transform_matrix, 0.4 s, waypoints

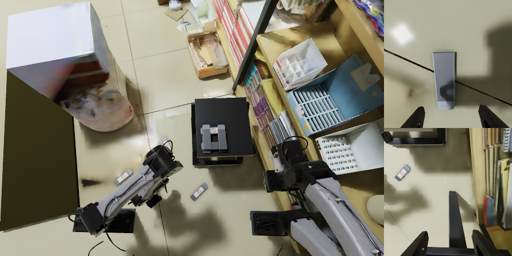R 137 -286 390, -1 0 -100, 6 -100 0, 56. L 102 202 58, 6 -8 -99, -75 -66 1, 69. Camera 72 8 1158, 33 0 -94, 2 -100 0
right matrix: 0.998 0.065 -0.010 0.137 0.064 -0.998 -0.004 -0.286 -0.011 0.003 -1.000 0.390; gripper: 0.056
left matrix: 0.660 -0.749 0.064 0.102 -0.744 -0.663 -0.080 0.202 0.102 0.005 -0.995 0.058; gripper: 0.069

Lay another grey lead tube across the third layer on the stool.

right matrix: 0.998 0.065 -0.012 0.137 0.064 -0.998 -0.004 -0.286 -0.012 0.003 -1.000 0.390
left matrix: 0.663 -0.743 0.093 0.106 -0.736 -0.669 -0.099 0.204 0.136 -0.003 -0.991 0.015; gripper: 0.070
